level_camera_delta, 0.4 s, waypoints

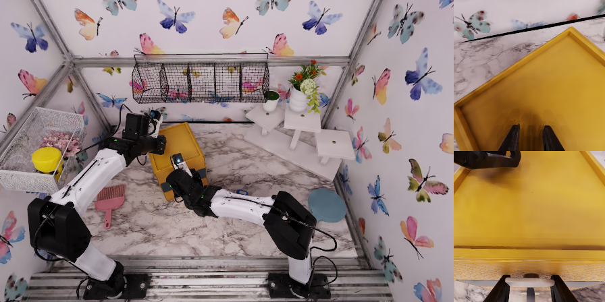R -165 709 454, -36 47 81, 91 -2 41, 37. L -253 657 568, 17 69 71, 97 1 -24, 21. Camera 893, 0 78 62, 100 0 0

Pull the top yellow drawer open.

R530500440502501501495 L496526486490501502499
